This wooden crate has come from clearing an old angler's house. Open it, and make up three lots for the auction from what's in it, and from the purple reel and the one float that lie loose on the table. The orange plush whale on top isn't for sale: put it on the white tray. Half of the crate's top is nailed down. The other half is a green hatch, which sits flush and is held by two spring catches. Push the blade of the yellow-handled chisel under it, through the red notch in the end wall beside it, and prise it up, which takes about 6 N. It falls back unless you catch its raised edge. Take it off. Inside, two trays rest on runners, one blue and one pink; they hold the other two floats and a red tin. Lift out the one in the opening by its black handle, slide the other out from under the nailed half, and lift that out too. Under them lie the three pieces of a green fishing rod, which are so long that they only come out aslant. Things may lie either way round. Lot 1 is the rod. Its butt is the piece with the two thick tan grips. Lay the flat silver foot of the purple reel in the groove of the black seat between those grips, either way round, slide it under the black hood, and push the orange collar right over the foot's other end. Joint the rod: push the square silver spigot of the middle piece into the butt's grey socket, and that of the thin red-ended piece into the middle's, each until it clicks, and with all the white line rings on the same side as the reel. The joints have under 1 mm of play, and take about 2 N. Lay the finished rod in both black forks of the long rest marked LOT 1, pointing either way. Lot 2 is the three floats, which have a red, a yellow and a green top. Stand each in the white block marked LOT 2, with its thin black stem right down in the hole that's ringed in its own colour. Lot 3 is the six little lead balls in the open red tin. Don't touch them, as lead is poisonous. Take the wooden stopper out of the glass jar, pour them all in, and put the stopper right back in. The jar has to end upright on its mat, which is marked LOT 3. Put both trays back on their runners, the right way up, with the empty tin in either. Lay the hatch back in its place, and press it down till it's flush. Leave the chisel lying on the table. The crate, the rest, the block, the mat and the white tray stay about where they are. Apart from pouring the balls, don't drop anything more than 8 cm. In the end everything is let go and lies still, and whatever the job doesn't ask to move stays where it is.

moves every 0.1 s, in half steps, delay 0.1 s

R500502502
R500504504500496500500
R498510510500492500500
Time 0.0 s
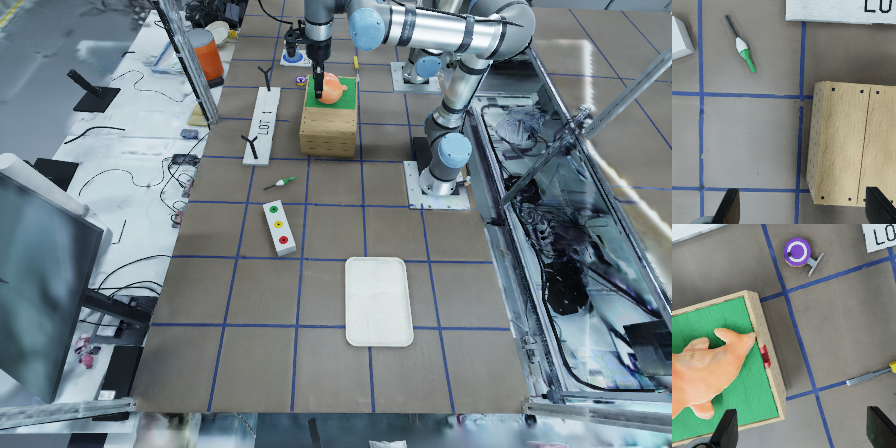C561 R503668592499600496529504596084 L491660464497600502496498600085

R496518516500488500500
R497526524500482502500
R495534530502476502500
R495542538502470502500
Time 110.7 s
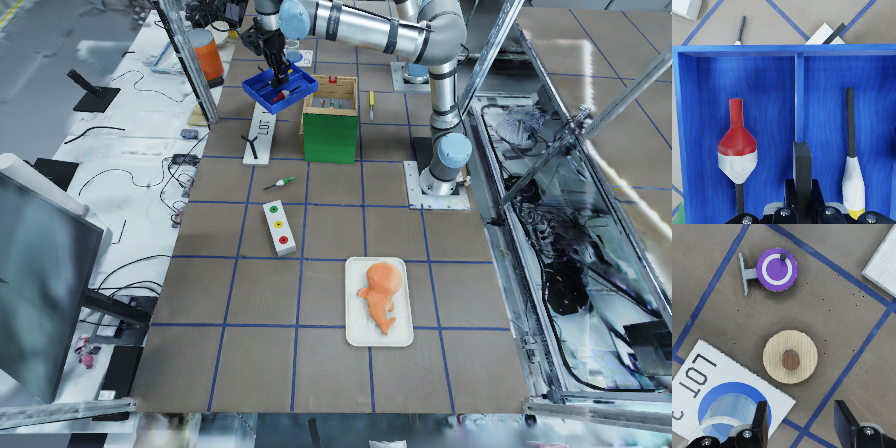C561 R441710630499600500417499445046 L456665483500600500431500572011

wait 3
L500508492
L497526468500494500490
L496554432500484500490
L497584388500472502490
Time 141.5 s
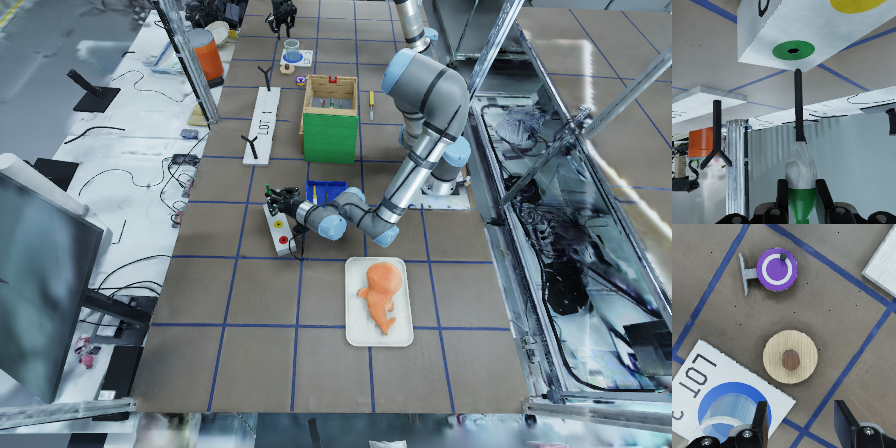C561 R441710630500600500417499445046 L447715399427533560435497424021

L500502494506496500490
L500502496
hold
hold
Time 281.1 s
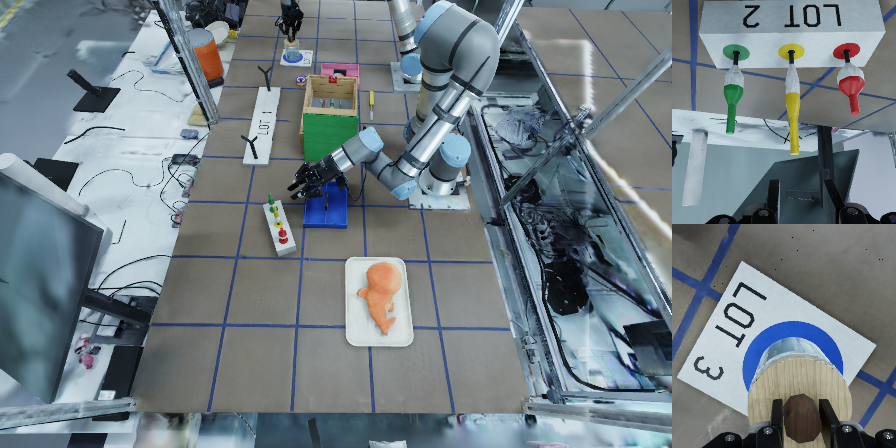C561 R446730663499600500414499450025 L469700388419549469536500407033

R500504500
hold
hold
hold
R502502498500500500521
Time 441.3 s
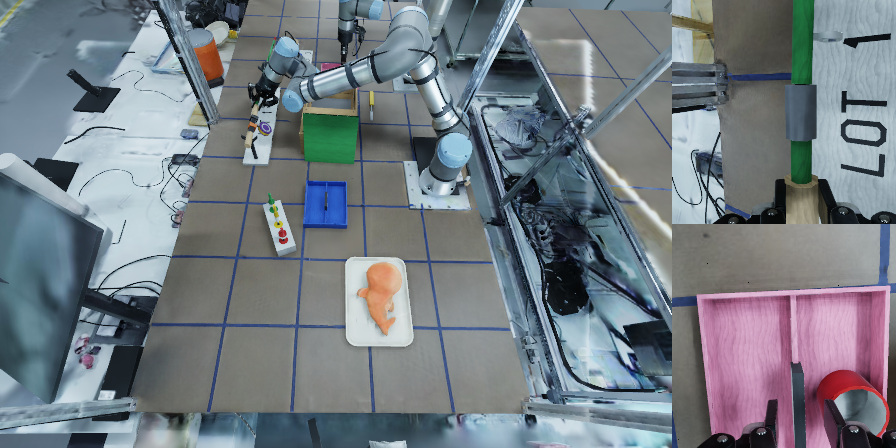C561 R518734618500600500495500400032 L419720515446584500584554499024

hold
hold
hold
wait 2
L500500500500500500526
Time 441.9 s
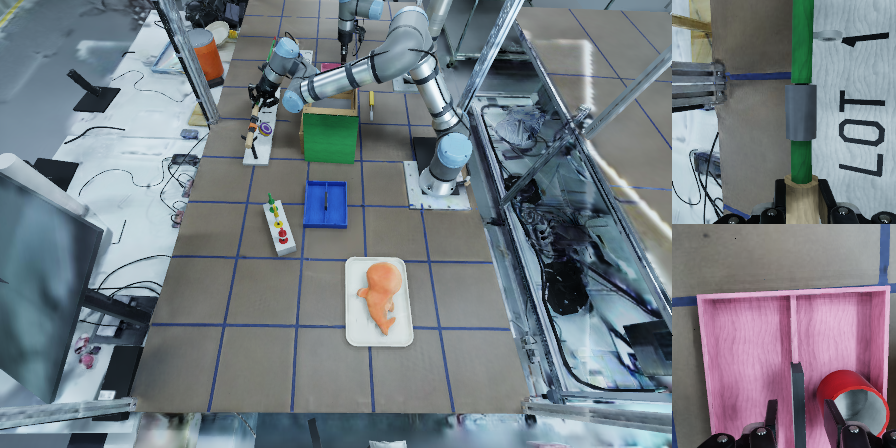C561 R518734618500600500495500400032 L419721514446584500584554499024

L500500500500500500526
L500500502500500500526
L500500502500500500526
L500500502500500500524
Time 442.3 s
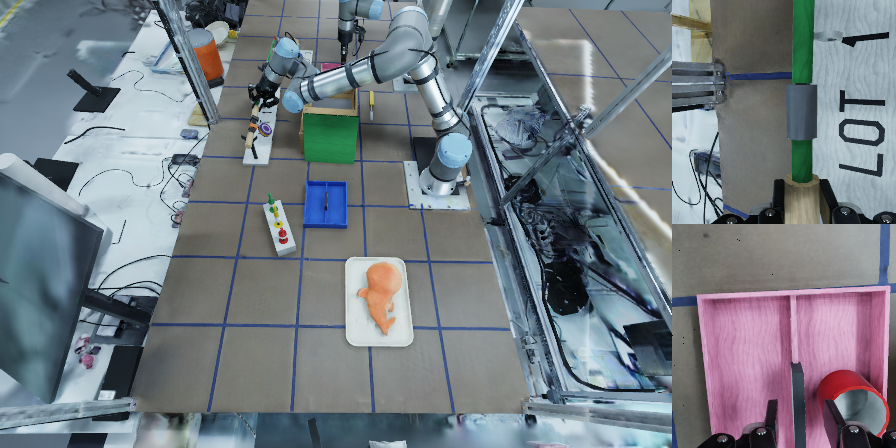C561 R518734618500600500495500400032 L419721514446584500584554499034

L500500502500500500507
L500498502
L500498500
hold
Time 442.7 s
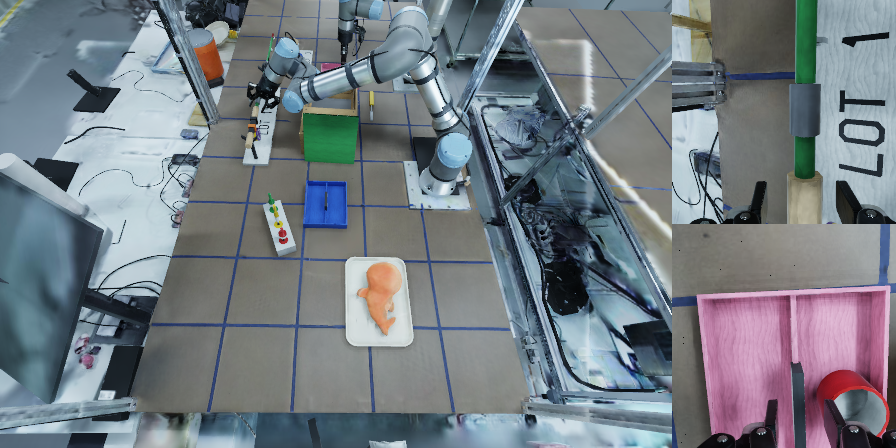C561 R517734618500600500495500400032 L419721514446584500584554499050

hold
hold
hold
hold
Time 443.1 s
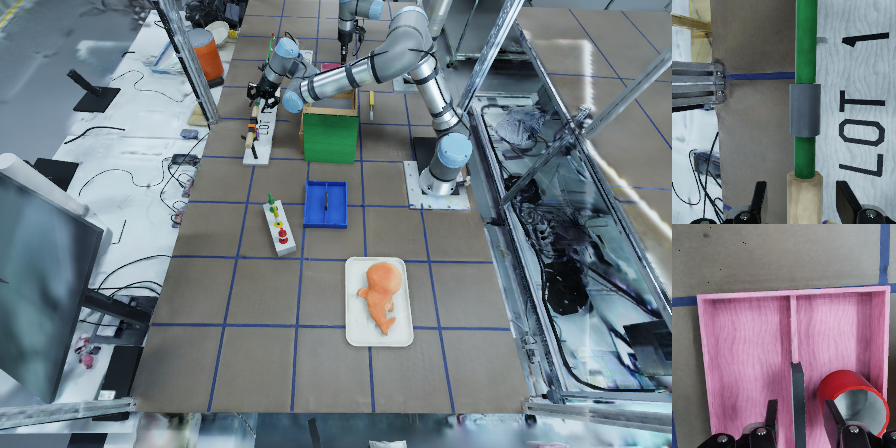C561 R517734618500600500495500400032 L419721514446584500584554499050

L516472502
L534444501
L544408501
L552384501
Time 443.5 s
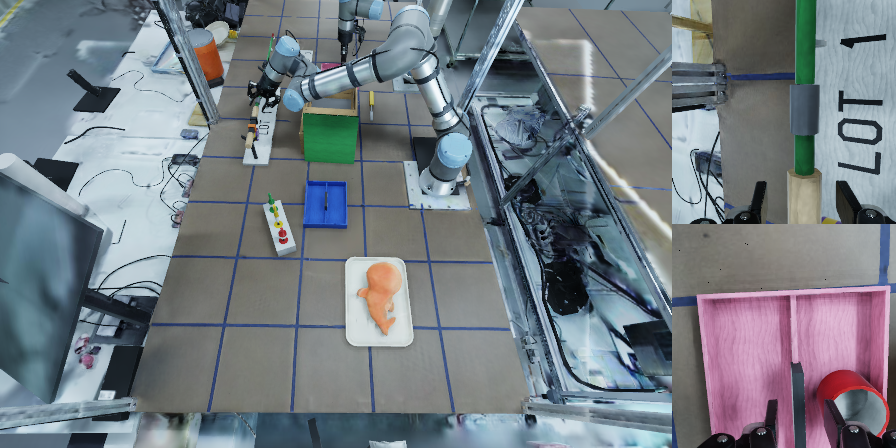C561 R517734618500600500495500400032 L421718515446584500584554499050

L548362499
L544348499
L538348499
L532348499
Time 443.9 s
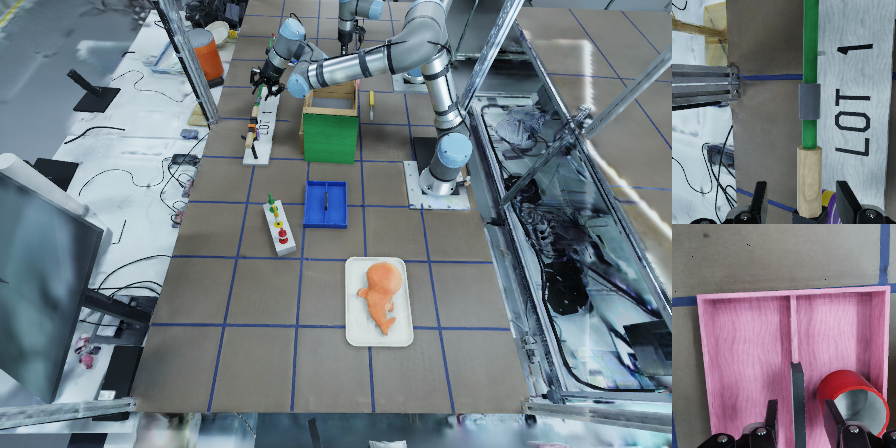C561 R517734618500600500495500400032 L427703515446584500584554499050

L524386499
L516422500
L510456500
L504476500
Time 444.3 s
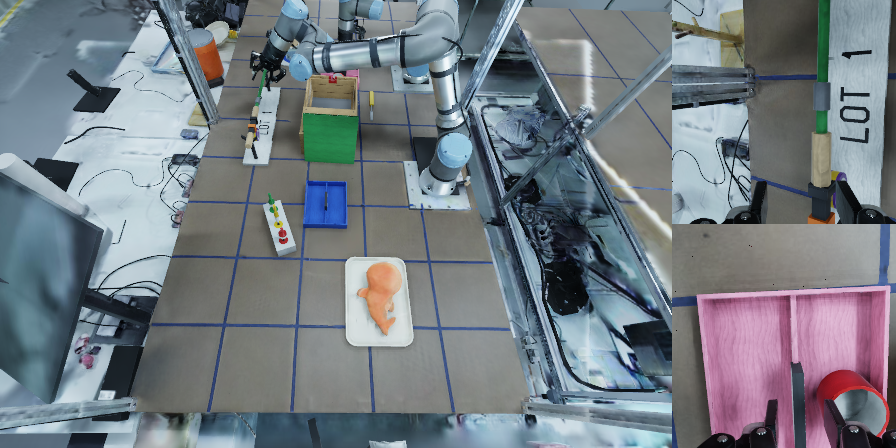C561 R517734618500600500495500400032 L430689515446584500584554499050

L502488500
L500492500
L500496500
hold
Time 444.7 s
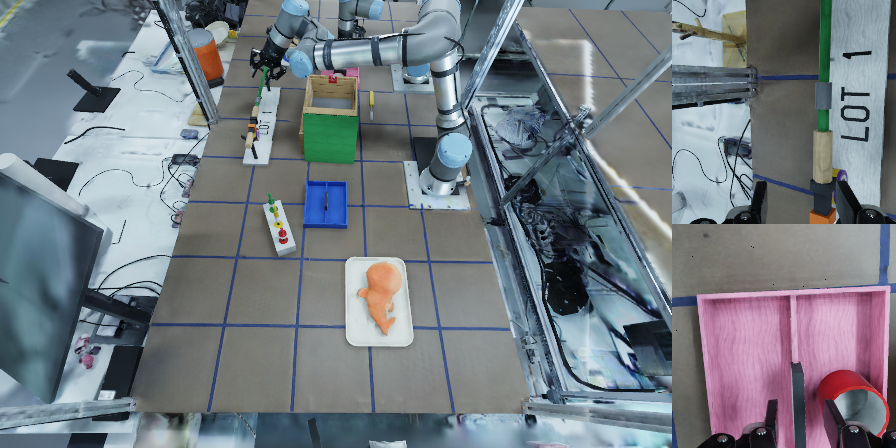C561 R517734618500600500495500400032 L430687515446584500584554499050

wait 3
L500502496
L500506488502496498500
L501510476504490498500
L503516460508480496500
L504522442512472494500
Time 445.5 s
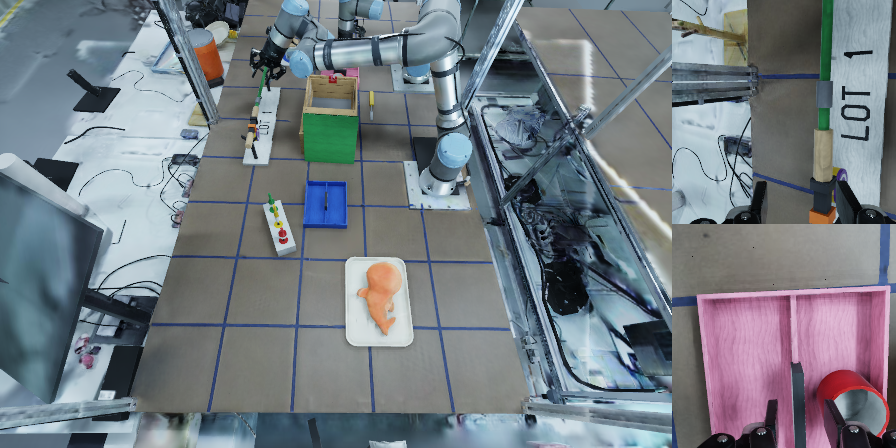C561 R517734618500600500495500400032 L430687514446584500584554501050

L506528426518462492500
L510532410522454491500
L513538394524444489500
L519542381528436489500
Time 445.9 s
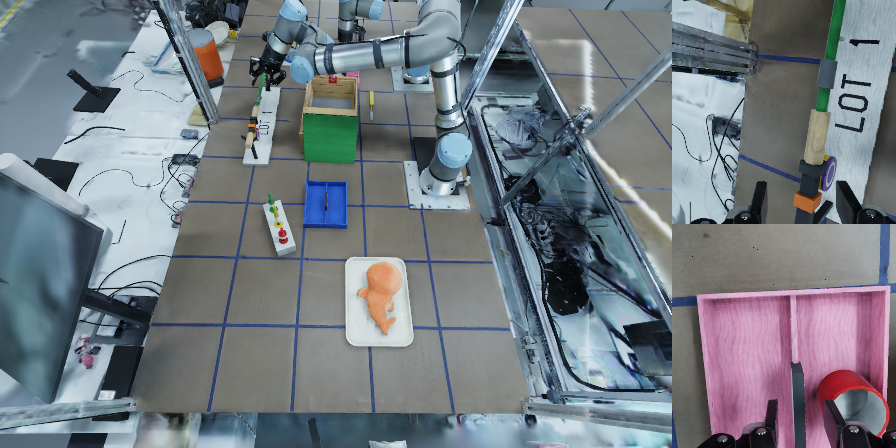C561 R517734618500600500495500400032 L431689506448586498584551517050

L525548369530428487500
L530552359532422487500
L536556351534416487500
L544558345536410487500
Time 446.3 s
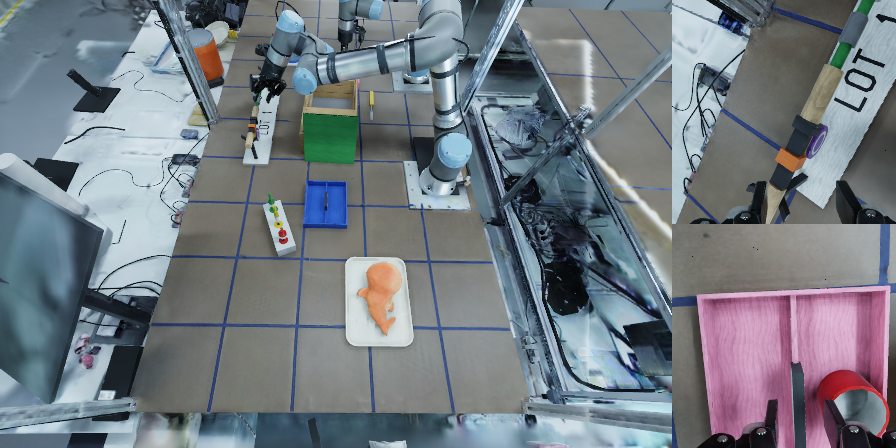C561 R517734618500600500495500400032 L433695490454589494577544546050

L552562341536404489500
L562564338536398489500
L570564338536394489500
L578566338536390489500
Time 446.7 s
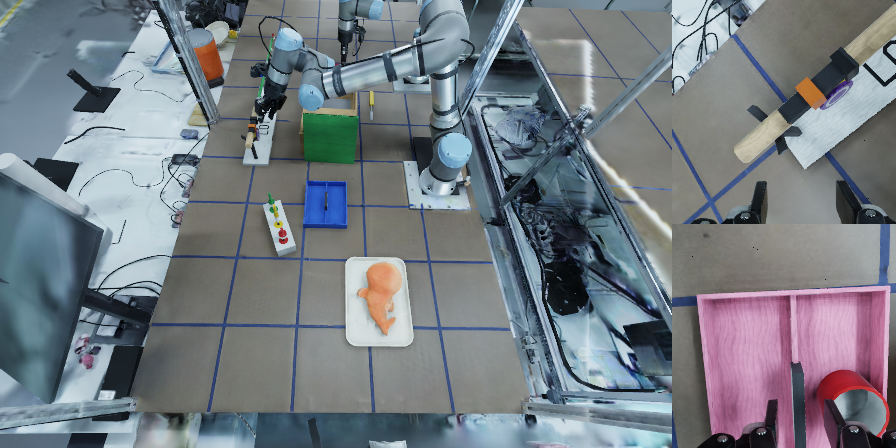C561 R517734618500600500495500400032 L439702471461592491554531578050

L586566340536388489500
L592566345536386489500
L598566351534384489500
L604566357532384489500
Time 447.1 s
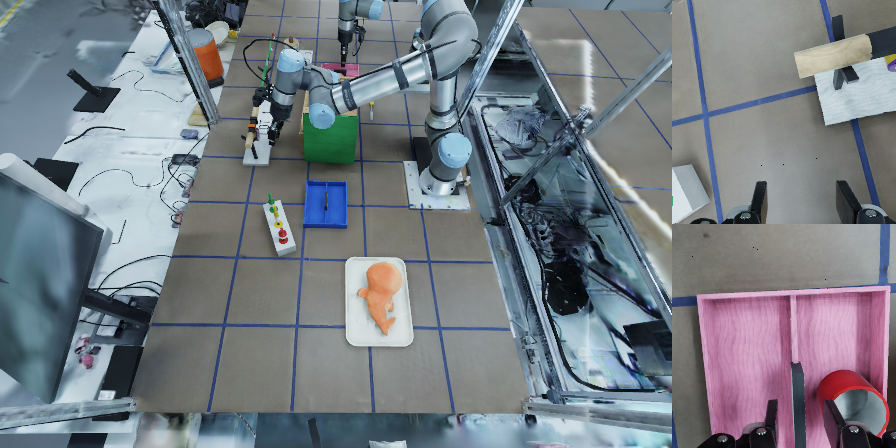C561 R517734618500600500495500400032 L448709452470595489514516598050

L608564365530384489500
L613564373530384489500
L615562383528384491500
L615558393526386491500
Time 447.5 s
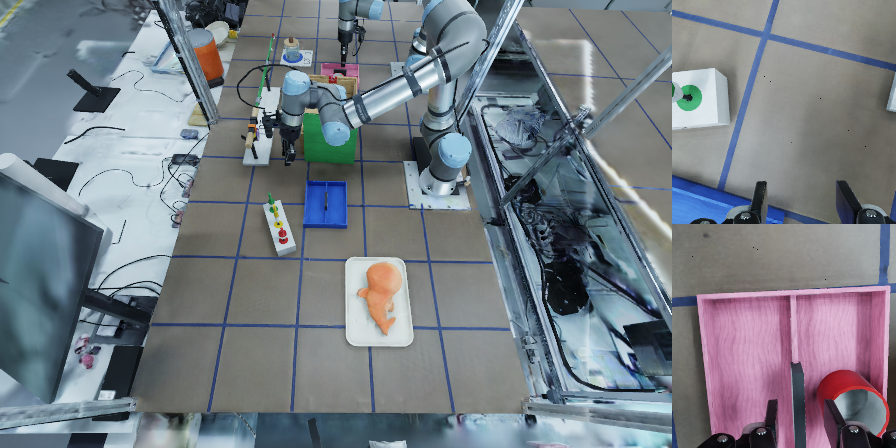C561 R517734618500600500495500400032 L461717435480597489466504594050

L613556403524390491500
L612554413522394491500
L610550423520398489500
L606548431518402490500
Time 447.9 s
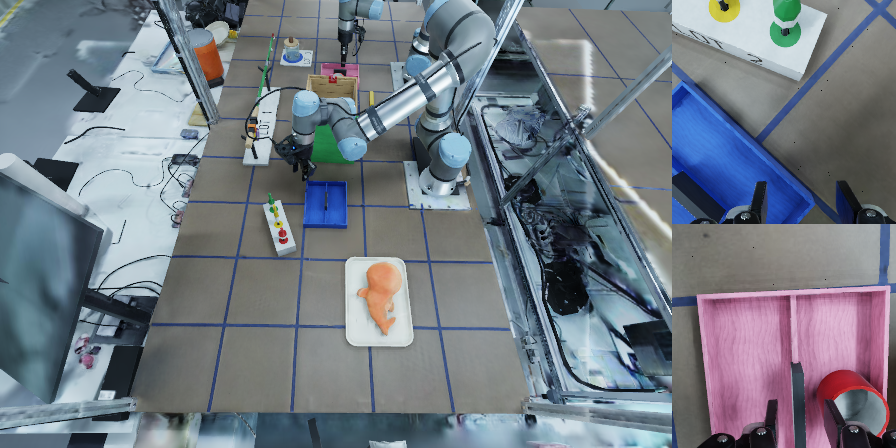C561 R517734618500600500495500400032 L474723423488599492427497569050

L600544441516408490500
L593540450514416492500
L585536458514424492500
L575532464512432494500
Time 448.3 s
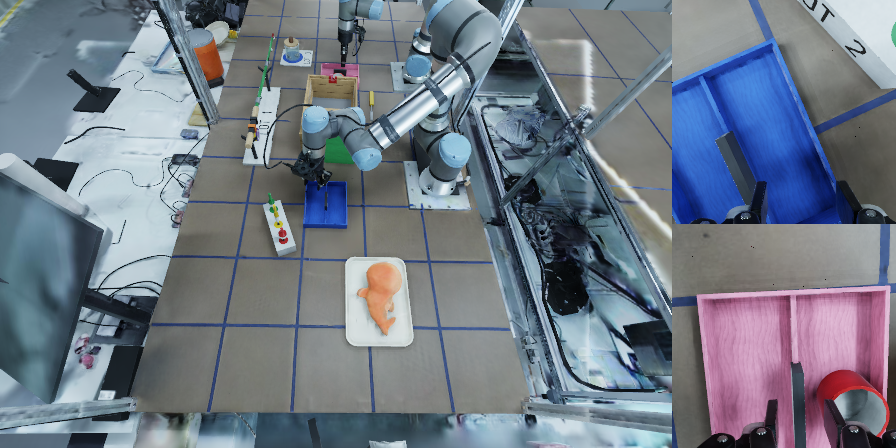C561 R517734618500600500495500400032 L486729416494600495407497536050

L567528470510440494500
L555524477508450494500
L546518483506460494500
L532514489504472496500
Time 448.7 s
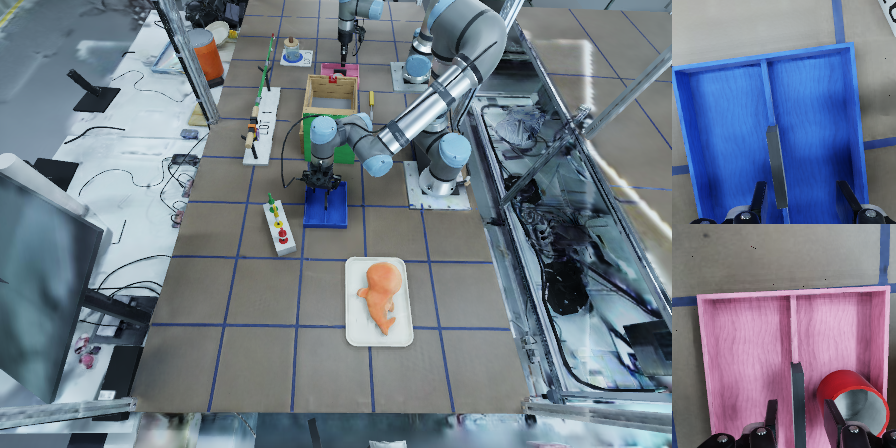C561 R517734618500600500495500400032 L494732412498600498401498510050

L522510493504482498500
L514506498502490498500
L508504498502494500500
L504502500
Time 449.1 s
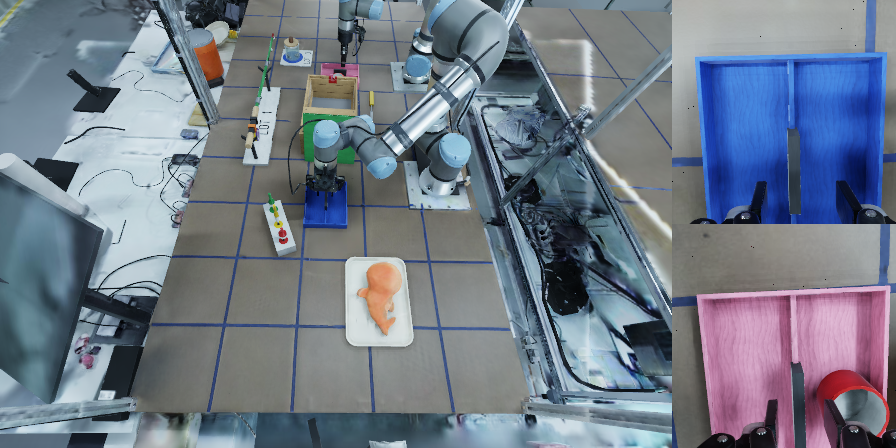C561 R517734618500600500495500400032 L497733411499600499400499501050

hold
hold
hold
hold
